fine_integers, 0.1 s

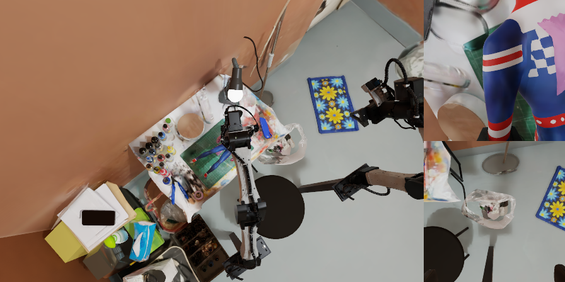R 270 -355 315, 47 1 -88, 0 -100 -1, 94. L 492 94 148, 34 -12 -93, -90 24 -35, 14. Camera 283 312 1185, 21 -13 -97, -53 -85 0
26978,-35491,31494,-30371,58,-7567,9400,49161,9407,14796,-17687,23108,-4494,1437

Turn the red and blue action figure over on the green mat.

26973,-35489,31498,-30369,58,-7567,9400,49396,9272,15673,-17610,22987,-4809,0
